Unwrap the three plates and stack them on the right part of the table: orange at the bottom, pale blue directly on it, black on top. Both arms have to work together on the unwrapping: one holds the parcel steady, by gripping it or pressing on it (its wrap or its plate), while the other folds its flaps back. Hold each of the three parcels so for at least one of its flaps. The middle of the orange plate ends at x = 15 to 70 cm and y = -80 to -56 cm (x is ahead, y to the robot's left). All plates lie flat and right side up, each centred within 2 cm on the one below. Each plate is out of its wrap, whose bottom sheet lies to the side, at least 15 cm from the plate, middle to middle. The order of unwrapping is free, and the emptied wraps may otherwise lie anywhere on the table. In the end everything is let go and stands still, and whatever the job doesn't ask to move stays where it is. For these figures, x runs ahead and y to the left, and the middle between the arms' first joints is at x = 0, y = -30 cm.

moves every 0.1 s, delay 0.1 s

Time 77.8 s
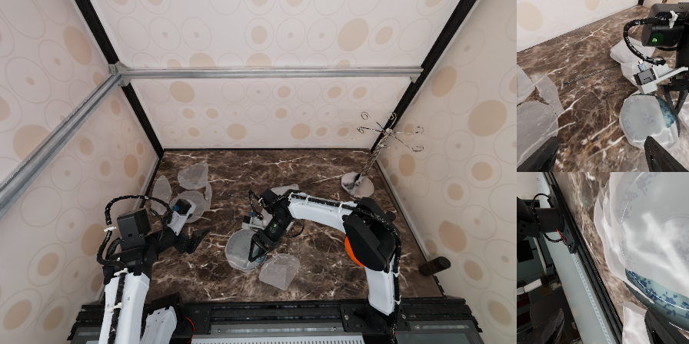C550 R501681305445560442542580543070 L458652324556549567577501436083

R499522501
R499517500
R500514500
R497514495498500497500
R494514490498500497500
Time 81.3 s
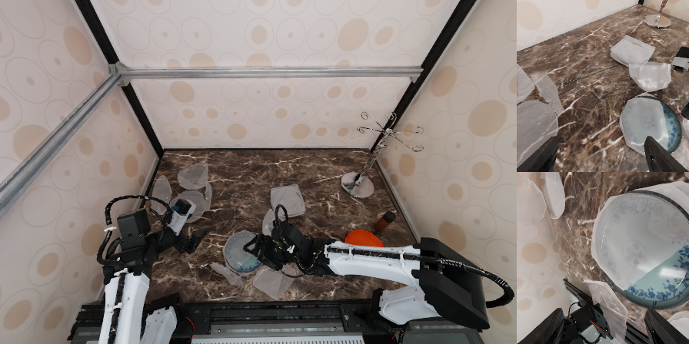C550 R498675308425563521560578480070 L458653324555549567577500436083

R498495503
R499498501
hold
hold
hold
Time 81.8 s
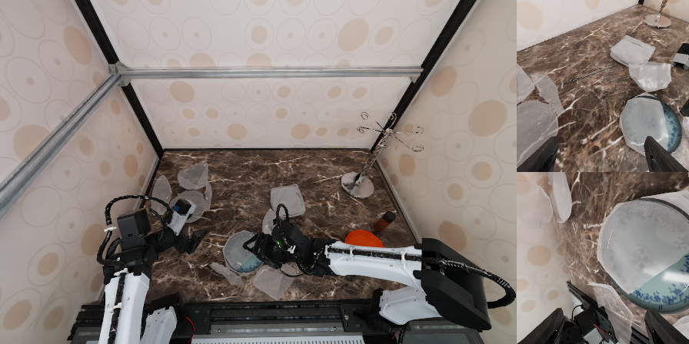C550 R497674309425562523559579481070 L458653324555549567577500436083

R493507497
R487516495
R487525496
R492535499
R498537501
R500536501
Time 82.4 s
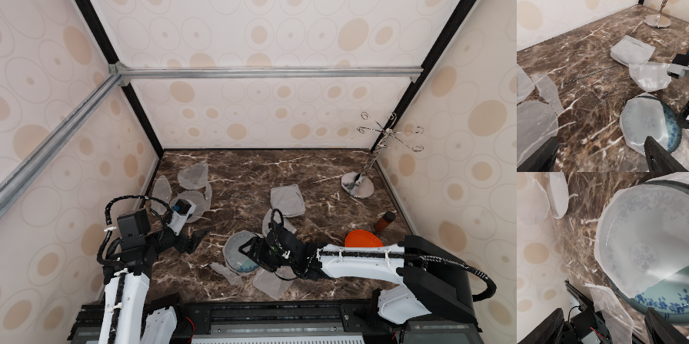C550 R494681307424561522558579482070 L458653324555549567577500436083

R500526500
R500516501
R500509500
R501510500
R499512503
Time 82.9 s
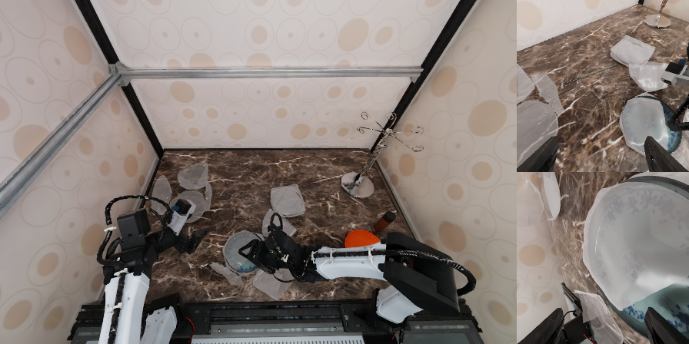C550 R493684308423560523557580482070 L458653324555549567577500436083

R496513507
R492512512
R487505516
R486497516
R488494515
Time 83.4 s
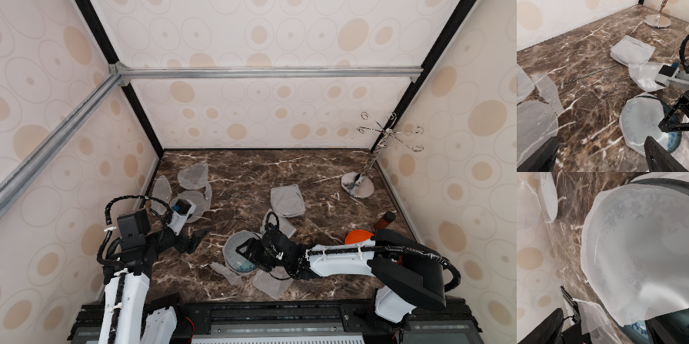C550 R489685311424560524557580481070 L458653324555549567577500436083

R490488513498498498500
R491483512498498497500
R486476518498498496500
R481469524498498496500
R474472534498498496500
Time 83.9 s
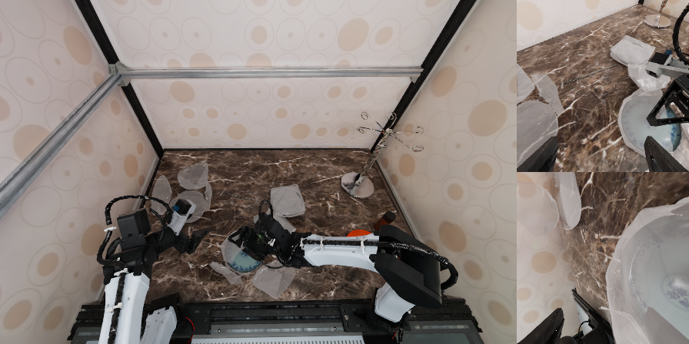C550 R481672319422557525554582482070 L458653324555549567577500436083

R471485540497497494500
R471512540495497492500
R471529539494497491500
R477537530495497492500
R481536524496497493500
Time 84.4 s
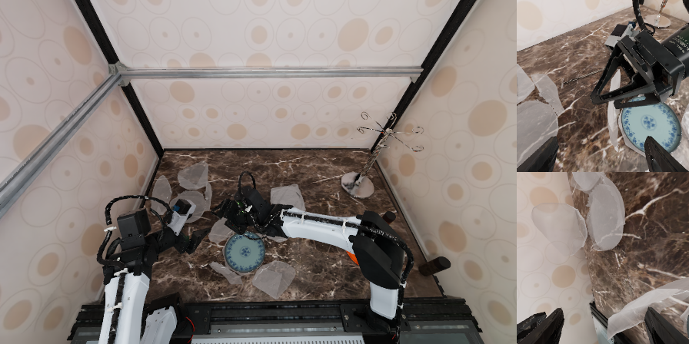C550 R466668337423558526555582482070 L458653324555549567577500436083

R491525512497497495500
R496515506498497497500
R507499496498497497500
R513487491498497497500
R538493480496491490490
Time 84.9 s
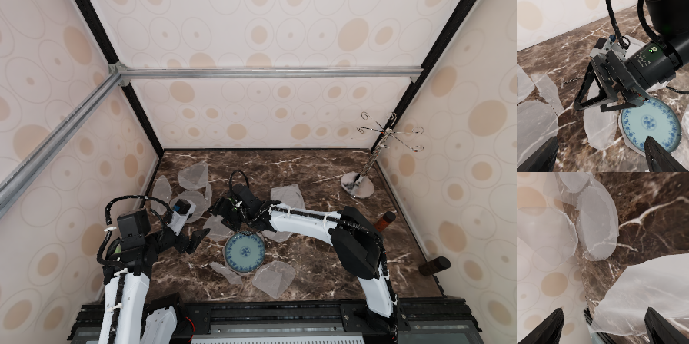C550 R464673339425562524558579480070 L458653324555549567577500436083

R561497470495486484490
R579507463494481478484
R586519460494478474489
R588529455494476471484
R590535451494475469489
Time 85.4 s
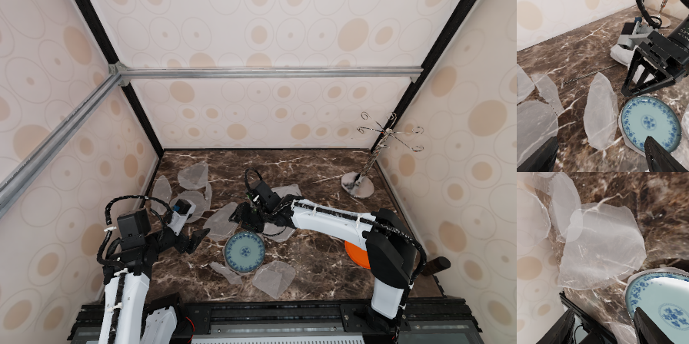C550 R489673329438578510577563490045 L458653324555549567577500436083

R581530455495478473488
R570523461496480477494
R547513473497486485500
R528507483498491490500
R517504490498495494500
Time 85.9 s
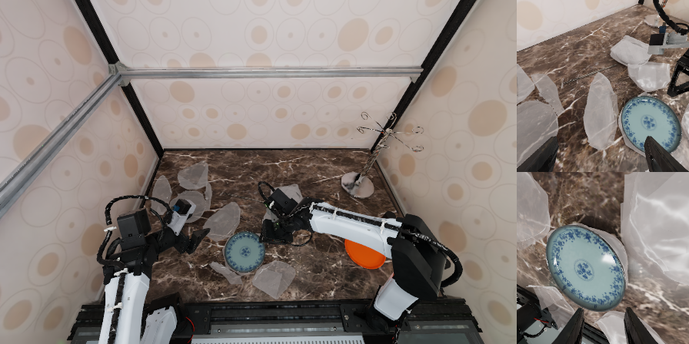C550 R510680318457590497590543505034 L458653324555549567577500436083

R513503493498497496500
R511502494497498497500
R511502494497499497500
R509501495497499497500
R506500496
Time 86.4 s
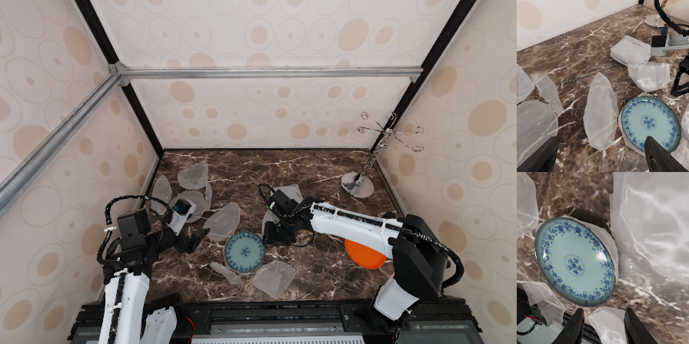C550 R512681317460592496591540507034 L458653324555549567577500436083

R503500497
R500499499
R499498501
R498498502
R498498502
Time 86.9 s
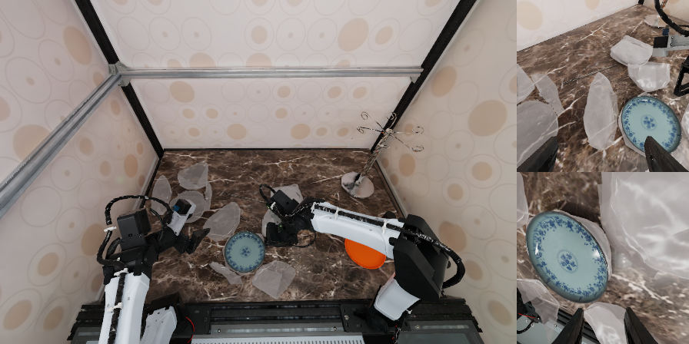C550 R514681316462592494592539507034 L458653324555549567577500436083

R498498501
R497498501
R498498501
R498498501
R498498501
R492509498501503501500
R487519495501506501500
R485531495501508501500
R487541492500508499500
R490544498499507499500
R493544503499505498500
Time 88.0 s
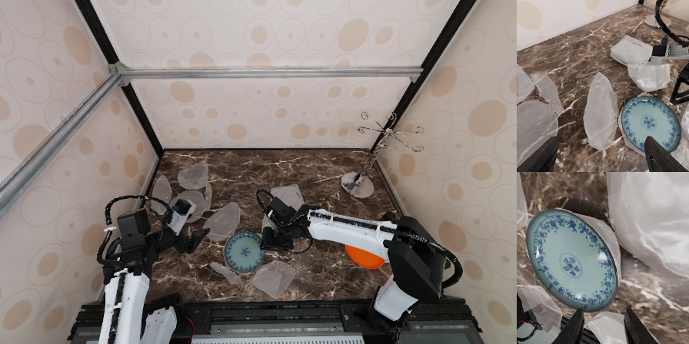C550 R509688314459591497591541503034 L458653324555549567577500436083

R496534504500503498500
R498523502
R501516500
R502515498499502497500
R504516497499502497500
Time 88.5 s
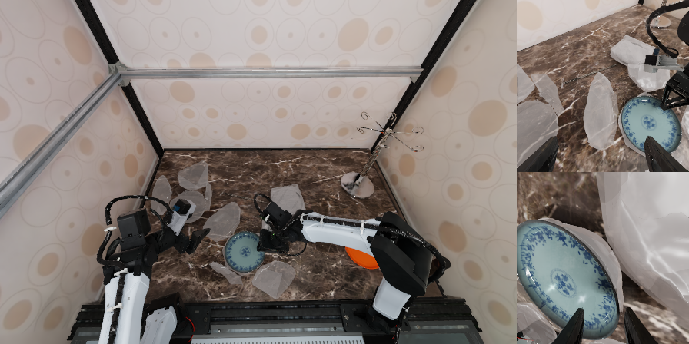C550 R507692316457590499590543501034 L458653324555549567577500436083

R505516496499501496500
R505515496499501497500
R503511497
R501505499
hold
